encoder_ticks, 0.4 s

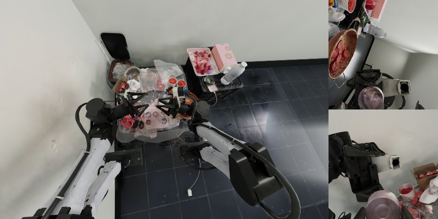R joints 14 79 22 65 -58 32, 270 -12 226, 30 95 8, 88 -24 -41, 37. L joints -5 66 31 24 61 -98, 287 56 235, 40 -91 -9, 32 4 95, 75. Camera 112 2 654, 28 -8 -96, -11 -99 5
2210,2951,2303,2789,1391,2406,37,1992,2801,2406,2316,2746,932,75

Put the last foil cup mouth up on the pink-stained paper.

2206,2943,2308,2781,1390,2417,32,1969,2848,2385,2391,2785,828,75
